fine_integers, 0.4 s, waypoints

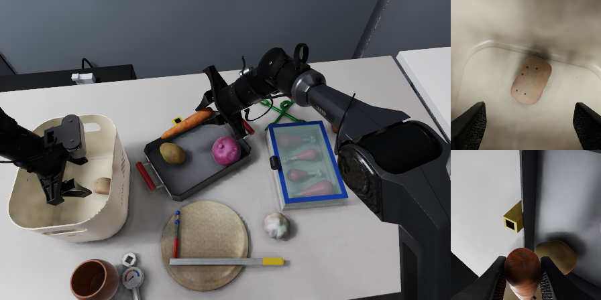R 491 -45 113, 27 63 -73, -76 -33 -56, 27. L 382 229 89, 7 -33 -94, -98 -19 -1, 72. Camera 60 -30 639, 53 -7 -85, -14 -99 0
49125,-4454,11334,-20945,11613,990,2749,38240,22886,8870,22337,-18519,3942,7225

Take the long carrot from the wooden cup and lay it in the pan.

52192,-6892,7232,-19809,14717,3614,2133,38240,22900,8852,22341,-18526,3945,7242
